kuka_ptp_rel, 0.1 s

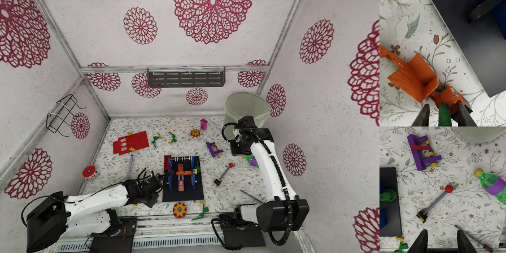R joints 0 76 79 -77 0 1, 270 -303 233, 31 -1 -95, 0 -100 1, 36. L joints -57 71 31 -39 -7 -25, 128 142 34, 22 -10 -97, -53 -85 -4, 31. Camera -116 -46 884, 65 -3 -76, -4 -100 0

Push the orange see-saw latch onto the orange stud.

R: GRIP(36.2)
L: PTP_REL {A1 -0.01, A2 0.02, A3 0.04, A4 -0.07, A5 0.01, A6 0.01}
L: GRIP(26.9)
